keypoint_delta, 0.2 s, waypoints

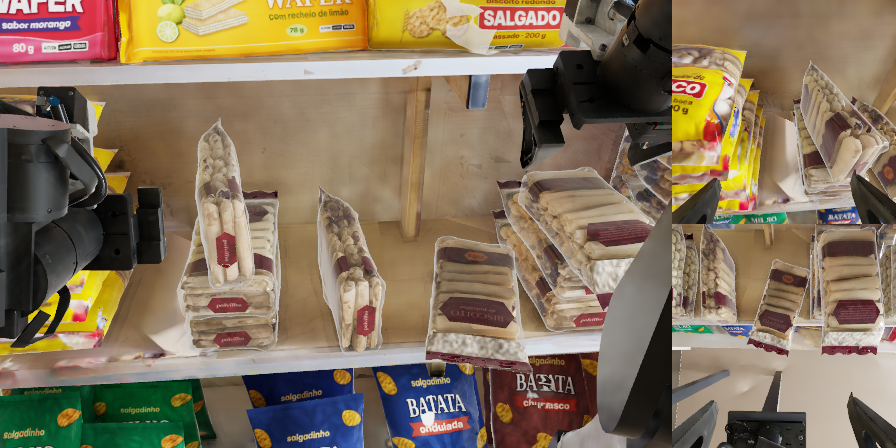R 210 215 465, -5 86 50, 99 0 10, 92. L -220 283 493, -3 28 96, 100 1 3, 92. Camera 534, 0 52 85, 100 0 0

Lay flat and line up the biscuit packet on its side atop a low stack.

L526530500477490512479486492
